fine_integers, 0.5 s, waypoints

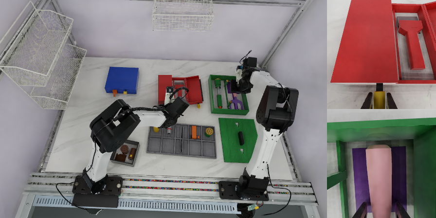R 517 -351 25, 34 -2 -94, -4 -100 0, 34. L 392 16 44, 76 2 -65, 4 -100 2, 15. Camera -110 45 853, 51 0 -86, 3 -100 2
51749,-35111,2455,30843,-685,5430,3374,39234,1593,4405,-28453,-718,-13209,1493

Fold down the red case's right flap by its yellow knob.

51292,-35153,9533,30271,-534,7538,3446,36715,1676,5940,-28352,-567,-13255,3152
